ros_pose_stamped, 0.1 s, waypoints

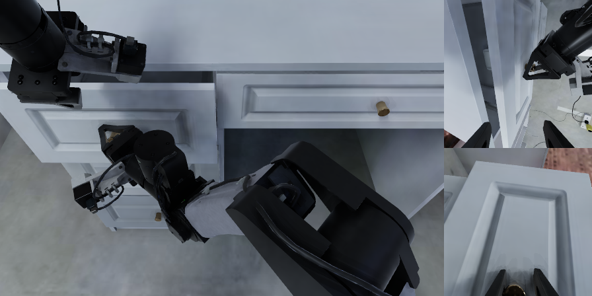R 414 229 -129, 67 74 -10, -1 14 99, 31. L 383 223 26, 39 2 -92, -92 0 -39, 57. Camera 48 14 321, 60 1 -80, 1 -100 0
right_pose: {position: {x: 0.4144, y: 0.2295, z: -0.1289}, orientation: {x: 0.231, y: 0.703, z: 0.613, w: 0.276}}
right_gripper: {position: 0.0312}
left_pose: {position: {x: 0.3827, y: 0.2230, z: 0.0256}, orientation: {x: -0.695, y: 0.691, z: -0.133, w: 0.149}}
left_gripper: {position: 0.0573}

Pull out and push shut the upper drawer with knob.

right_pose: {position: {x: 0.4492, y: 0.2239, z: -0.1343}, orientation: {x: 0.243, y: 0.720, z: 0.580, w: 0.294}}
right_gripper: {position: 0.0296}
left_pose: {position: {x: 0.3828, y: 0.2230, z: 0.0258}, orientation: {x: -0.695, y: 0.690, z: -0.135, w: 0.151}}
left_gripper: {position: 0.0582}
